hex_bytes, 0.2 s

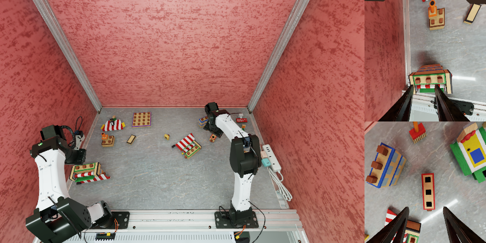R 206 802 579, 17 93 32, 82 4 -57, 65. L -474 701 341, -17 94 29, 99 17 3, 41. Camera 893, 1 77 63, 100 -1 0

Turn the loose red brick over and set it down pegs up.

83B84385F7BE8157C34A4800800800800800800924
